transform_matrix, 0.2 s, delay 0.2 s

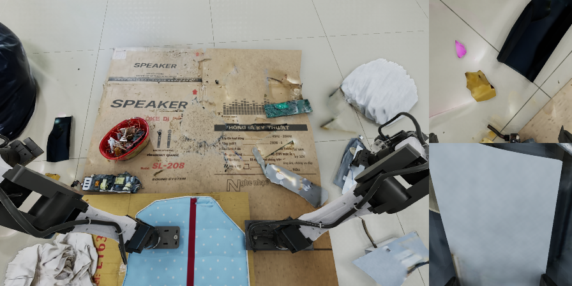R 244 -561 23, 5 -3 -100, -49 -87 0, 60. L 226 612 176, 29 29 -91, 71 -70 0, 92. Camera -1 -2 834, 40 1 -92, 0 -100 -1
right matrix: 0.872 -0.488 0.049 0.244 -0.487 -0.873 -0.026 -0.561 0.056 -0.001 -0.998 0.023; gripper: 0.060
left matrix: 0.640 0.713 0.288 0.226 0.652 -0.702 0.288 0.612 0.407 0.003 -0.913 0.176; gripper: 0.092

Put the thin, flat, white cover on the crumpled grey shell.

right matrix: 0.872 -0.488 0.046 0.243 -0.487 -0.873 -0.021 -0.560 0.050 -0.004 -0.999 0.020; gripper: 0.052
left matrix: 0.641 0.712 0.288 0.226 0.651 -0.702 0.289 0.612 0.408 0.003 -0.913 0.177; gripper: 0.091
